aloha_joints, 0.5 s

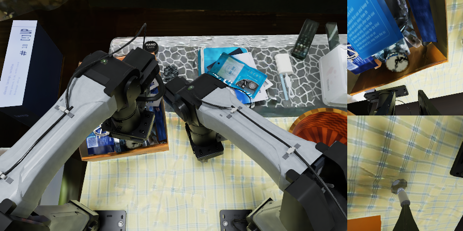R joints 38 96 71 -81 0 113, 181 -88 97, -22 -17 -96, -94 -24 26, 0. L joints -30 91 80 -86 5 -16, 206 93 157, -14 -3 -99, -23 -97 6, 32. Camera 52 -2 719, 35 0 -94, -1 -100 0
[-0.524, 1.582, 1.400, -1.504, 0.096, -0.278, 0.35, 0.665, 1.684, 1.241, -1.407, -0.003, 1.966, 0.00]

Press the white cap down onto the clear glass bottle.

[-0.524, 1.582, 1.400, -1.504, 0.096, -0.278, 0.35, 0.665, 1.732, 1.154, -1.342, -0.007, 1.965, 0.00]
